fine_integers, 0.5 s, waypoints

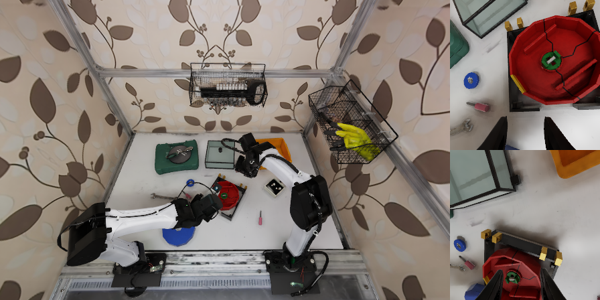R 355 -119 130, 22 26 -94, -32 -89 -32, 41. L 215 36 109, 63 -16 -76, -53 -80 -27, 40. Camera -121 -35 885, 63 -1 -78, -1 -100 0
35515,-11867,12996,-27876,5167,-2447,4134,21548,3620,10918,-27286,9601,-10547,3971

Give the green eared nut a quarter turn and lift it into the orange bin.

30627,-7645,11639,-30212,2044,-972,4197,21236,2661,12178,-24281,12678,-12537,4046
